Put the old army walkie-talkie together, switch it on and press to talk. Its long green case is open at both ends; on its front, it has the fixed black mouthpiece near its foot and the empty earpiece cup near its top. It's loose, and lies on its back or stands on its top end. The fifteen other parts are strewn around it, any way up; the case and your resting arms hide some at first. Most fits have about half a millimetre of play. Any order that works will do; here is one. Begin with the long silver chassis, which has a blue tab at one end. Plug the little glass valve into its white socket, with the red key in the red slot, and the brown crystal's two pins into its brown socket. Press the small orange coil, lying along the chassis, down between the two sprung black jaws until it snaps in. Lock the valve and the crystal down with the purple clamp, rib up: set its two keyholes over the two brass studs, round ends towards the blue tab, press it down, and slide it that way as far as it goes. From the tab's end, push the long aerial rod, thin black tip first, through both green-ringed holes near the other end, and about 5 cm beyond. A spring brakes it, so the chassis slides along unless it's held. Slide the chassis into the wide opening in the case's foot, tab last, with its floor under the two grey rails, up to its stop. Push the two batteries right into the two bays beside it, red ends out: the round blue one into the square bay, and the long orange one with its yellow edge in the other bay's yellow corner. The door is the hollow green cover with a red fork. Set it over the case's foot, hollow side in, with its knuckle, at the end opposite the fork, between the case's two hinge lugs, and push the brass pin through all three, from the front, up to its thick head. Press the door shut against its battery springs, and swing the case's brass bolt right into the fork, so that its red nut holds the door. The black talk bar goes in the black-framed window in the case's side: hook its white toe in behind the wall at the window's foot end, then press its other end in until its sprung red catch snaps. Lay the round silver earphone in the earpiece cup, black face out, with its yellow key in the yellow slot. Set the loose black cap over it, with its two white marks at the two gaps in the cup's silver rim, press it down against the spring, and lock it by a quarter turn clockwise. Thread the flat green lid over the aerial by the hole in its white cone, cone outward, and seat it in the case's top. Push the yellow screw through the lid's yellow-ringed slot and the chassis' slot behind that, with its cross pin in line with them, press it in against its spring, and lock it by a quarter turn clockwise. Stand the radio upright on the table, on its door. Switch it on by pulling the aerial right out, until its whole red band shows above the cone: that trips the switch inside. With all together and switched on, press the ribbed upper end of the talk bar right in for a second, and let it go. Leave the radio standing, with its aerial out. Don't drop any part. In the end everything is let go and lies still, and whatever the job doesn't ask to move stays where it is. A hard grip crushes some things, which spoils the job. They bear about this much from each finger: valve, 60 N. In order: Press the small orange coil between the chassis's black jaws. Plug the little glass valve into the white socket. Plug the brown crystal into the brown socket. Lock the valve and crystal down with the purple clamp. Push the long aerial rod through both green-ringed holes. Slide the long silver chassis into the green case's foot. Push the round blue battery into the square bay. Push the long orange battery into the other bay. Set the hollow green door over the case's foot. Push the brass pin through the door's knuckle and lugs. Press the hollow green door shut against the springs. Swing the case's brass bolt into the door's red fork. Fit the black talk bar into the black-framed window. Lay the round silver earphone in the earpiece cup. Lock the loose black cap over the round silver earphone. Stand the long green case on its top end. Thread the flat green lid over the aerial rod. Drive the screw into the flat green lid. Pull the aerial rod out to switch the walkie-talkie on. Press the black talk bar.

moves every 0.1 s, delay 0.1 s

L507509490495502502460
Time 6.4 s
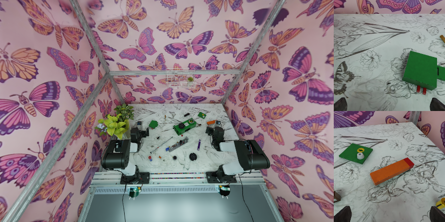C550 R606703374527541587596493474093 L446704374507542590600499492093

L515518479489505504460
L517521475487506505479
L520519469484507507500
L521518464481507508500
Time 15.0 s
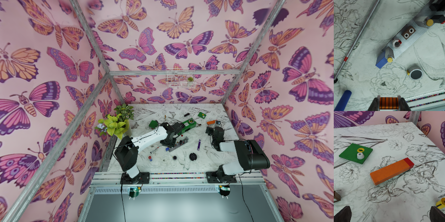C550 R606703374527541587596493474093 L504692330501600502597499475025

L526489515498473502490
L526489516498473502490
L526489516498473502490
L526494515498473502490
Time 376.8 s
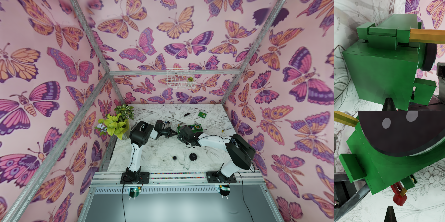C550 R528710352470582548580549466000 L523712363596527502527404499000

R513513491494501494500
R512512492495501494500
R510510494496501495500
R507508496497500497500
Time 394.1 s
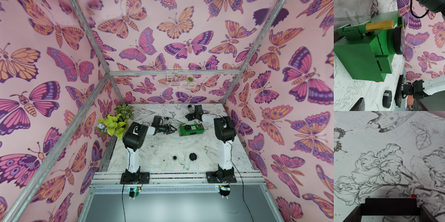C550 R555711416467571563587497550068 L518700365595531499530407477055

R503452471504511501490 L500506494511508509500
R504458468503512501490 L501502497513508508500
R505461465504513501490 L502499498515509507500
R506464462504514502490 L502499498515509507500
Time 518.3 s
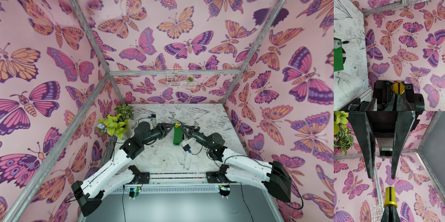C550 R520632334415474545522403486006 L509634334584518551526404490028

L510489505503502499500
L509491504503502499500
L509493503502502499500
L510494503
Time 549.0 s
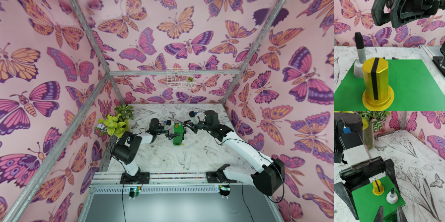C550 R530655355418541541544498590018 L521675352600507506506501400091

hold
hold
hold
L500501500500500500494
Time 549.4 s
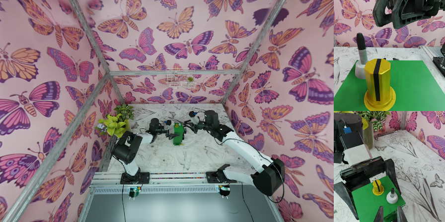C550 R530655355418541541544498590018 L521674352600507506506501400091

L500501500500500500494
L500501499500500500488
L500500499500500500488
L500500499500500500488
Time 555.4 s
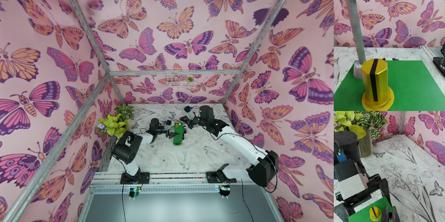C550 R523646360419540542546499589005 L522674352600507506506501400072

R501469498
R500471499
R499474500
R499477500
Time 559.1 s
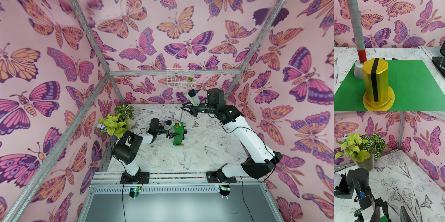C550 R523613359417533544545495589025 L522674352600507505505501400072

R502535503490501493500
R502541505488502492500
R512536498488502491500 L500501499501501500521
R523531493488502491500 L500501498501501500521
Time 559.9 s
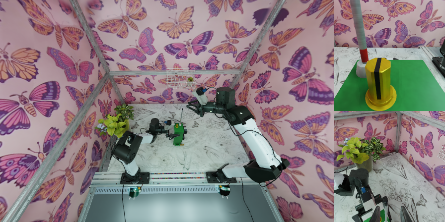C550 R532608355417532546547495588025 L522674352600507505505501400091

R517524488489499493500 L501501498
R517526491489499492500
R516524492490499493500
R513522492490499493500
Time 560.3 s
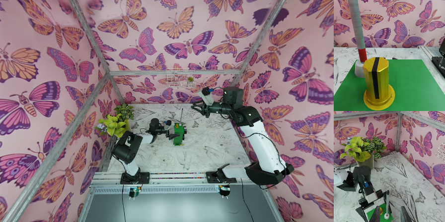C550 R537607353417533545546495588025 L522674352600507505505502400091

R509524493490499494500
R506526495490500494500
R505528498490500494500
R504528500489500494500 L499502503
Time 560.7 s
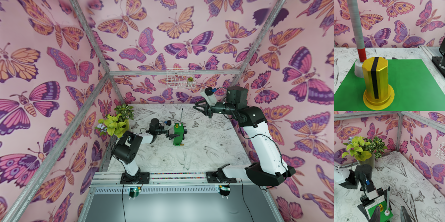C550 R538605351417533545546494589025 L522674352600507505504502400091

R504529501489500494500 L498503505
R504529501489501494500 L499503505
R502526502490501495500 L499502507
R501523502492500496500 L498501508
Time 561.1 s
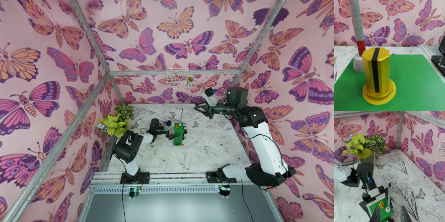C550 R539608350418537543545496589025 L522677352600507504504501400091

R500518503494501497500 L499499508
R500511503496500498500 L499496507
R500504501 L500493505
L500493505
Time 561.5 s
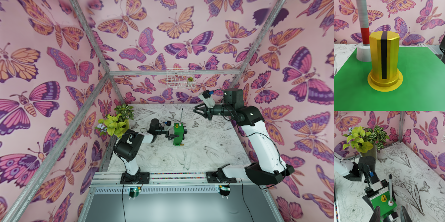C550 R539614351419542541545501589025 L521678353600508504504500400091

R500497500 L500493505
R500496500 L500493505
R500496500 L500494505
R500496500 L500496503
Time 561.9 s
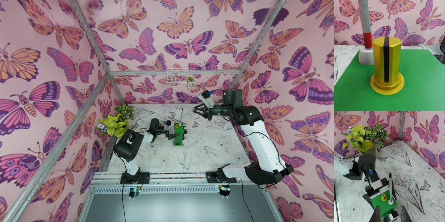C550 R539614351419543541545501589025 L521677354600507504504501400091

R500496500 L500498501
R500496500
R500496500
R500496499
R500497500
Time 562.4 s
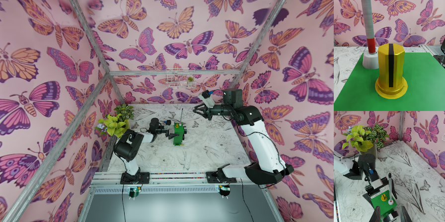C550 R539613351419542541546501589025 L521676354600507504504502400091

R500498500
R500498500
R500498499
R499498499
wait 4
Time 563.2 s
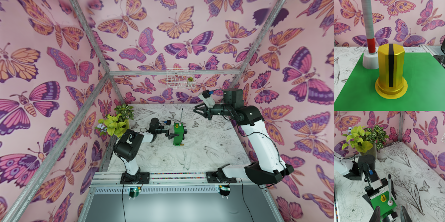C550 R539613351419542541546500589025 L521676354600507504504502400091

L502504500499499500500
L503507499
L503511499
L502515499
L501517499
L501519498
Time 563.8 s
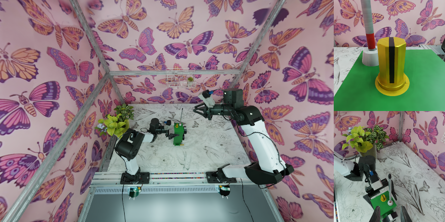C550 R539613351419542541546500589025 L521678354600506504503503400092

L501520498497499501500
L501519498497499501500
L501516498
L500515498
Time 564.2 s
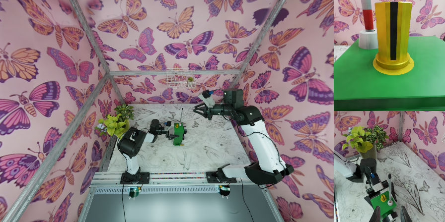C550 R539613351419542541546500589025 L522682354600506503503503400092

L500516498498498501500
L500517498498498501500
L500515498498498501500
L500511498498498501500
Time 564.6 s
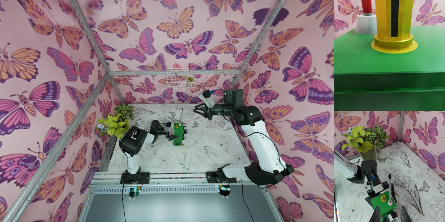C550 R539613351419542541546500589025 L522684354600506503503502400092

L500508498498498501500
L500507498498498501500
L500508498498498501500
L500508498498498501500
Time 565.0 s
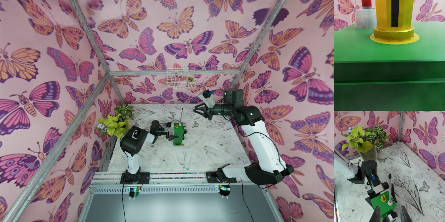C550 R539613351419542541546500589025 L522685354600506503503502400092

L500507498
L501505498
L501502498
hold
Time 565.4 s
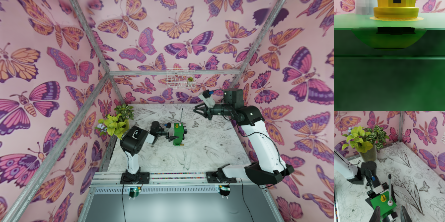C550 R539613351419542541546500589025 L522686354600507505505501400092

hold
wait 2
L500500500500500500493
L500500500500500500493
L500500500500500500486
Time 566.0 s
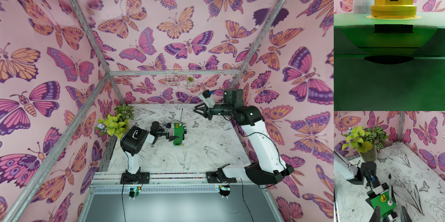C550 R539613351419542541546500589025 L522686353600507505504501400086

L500500501500500500486
L500500502500499500486
L500500502500499500486
L500500502500499500493
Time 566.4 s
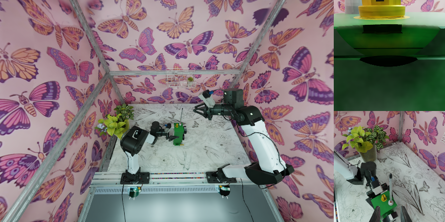C550 R539613351419542541546500589025 L522686353600507504504501400081

L500500502500499500493
L500500502500499500493
hold
hold
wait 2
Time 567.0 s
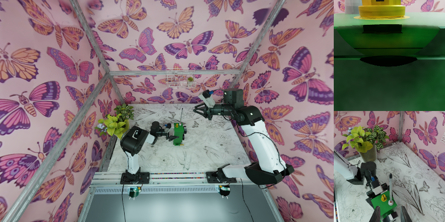C550 R539613351419542541546500589025 L522686353600506504504501400081

hold
hold
hold
hold
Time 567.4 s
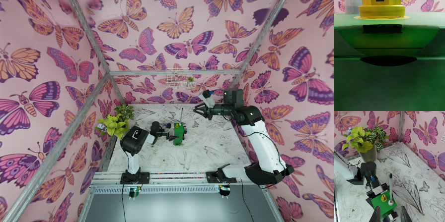C550 R539613351419542541546500589025 L522686353600506504504501400081

hold
hold
hold
hold
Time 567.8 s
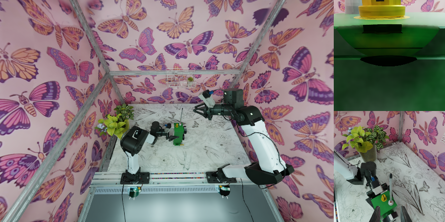C550 R539613351419542541546500589025 L522686353600506504504501400081

hold
L499500501500500501514
L498500502500500500512
L499500501500500500508
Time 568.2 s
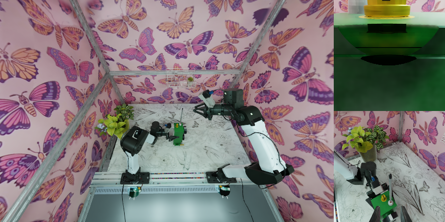C550 R539613351419542541546500589025 L522687354600507506506501400091

L500499496
L500498496
L500498496501503500500
L500498496
L500498496
L500498497
L500498497
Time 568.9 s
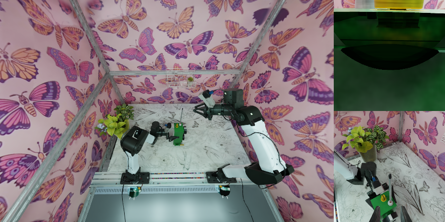C550 R539613351419542541546500589025 L522687354600507506506500400092

L500497497
L500497497
L500496498
L500496499
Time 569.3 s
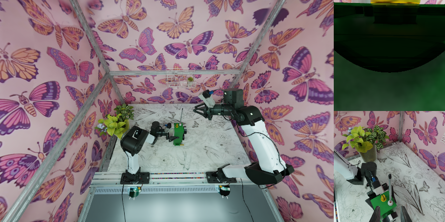C550 R539613351419542541546500589025 L522687354600508505505500400092

L500497500
L499497500
L499497500
L499498500
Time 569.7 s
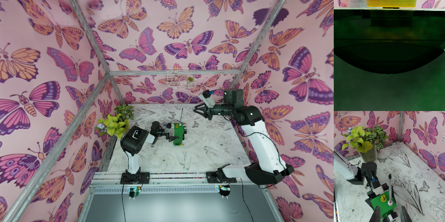C550 R539613351419542541546500589025 L522687354600507504504501400092

L500498500
L500498500
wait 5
L492500500
L484499500
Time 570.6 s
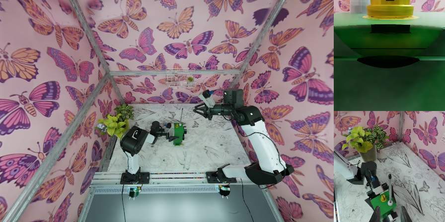C550 R539613351419542541546500589025 L522686354600507505504501400092

L476499498
L473501496
L472503495
L474504495
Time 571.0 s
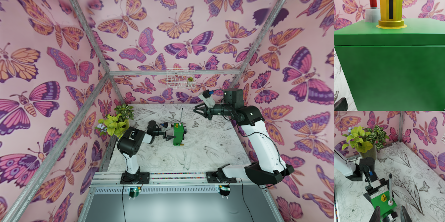C550 R539613351419542541546500589025 L514684354600506506505503400092

L478505495
L482506495497501501500
L486506493497502501500
L488507491497503501500
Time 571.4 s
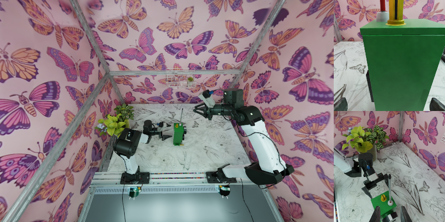C550 R539613351419542541546500589025 L507684355600506507507503400092

L490506492497503501500
L490506492497502501500
L491506492496502501500
L491506493497502501500
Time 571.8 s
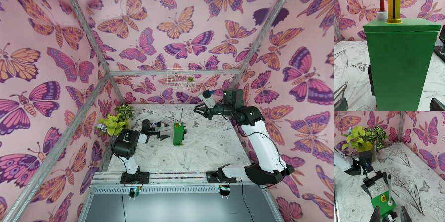C550 R539613351419542541546500589025 L504683355600506506506504400092

L493507493496502500500
L495507493496502500500
L498507493496502500500
L499506494497502500500
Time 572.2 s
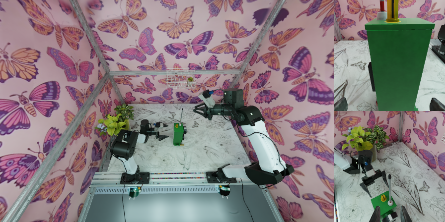C550 R539613351419542541546500589025 L502683354600506506506503400092

L499506494497501500500
L499506495497501500500
L499506496
L500503498
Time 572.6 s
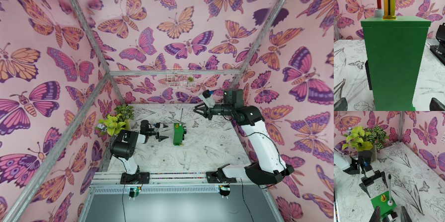C550 R539613351419542541546500589025 L502684353600507505505502400092

L500503499
L500503500
L500503500
L500503501
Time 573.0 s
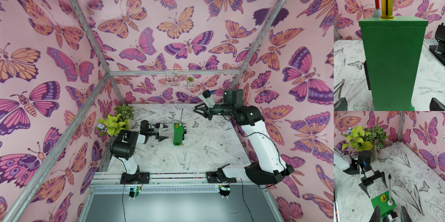C550 R539613351419542541546500589025 L502684353600506505504502400092

L500503501
L500502501
hold
hold
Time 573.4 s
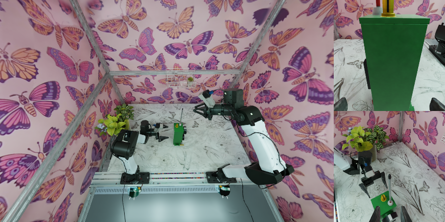C550 R539613351419542541546500589025 L502685353600506505504501400092

hold
L498513506499497506500
L496527512499495511500
L494537518499493515500
L494542521499491517500
L495535514498493514500
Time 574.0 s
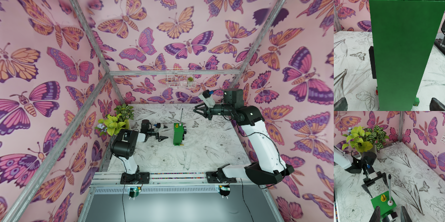C550 R539613351419542541546500589025 L501692357598516509509500400092

L495534512498494514500
L495529513500494513500
L495527515501494513500
L496521511501496510500
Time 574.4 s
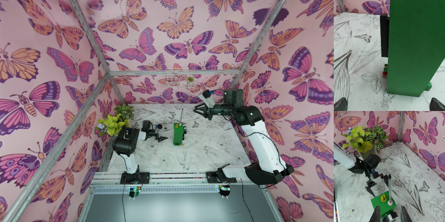C550 R539613351419542541546500589025 L499702359595528514515498401092

L497517510501496509500
L498514510501497508500
L498514509501497508500
L499512508501498507500
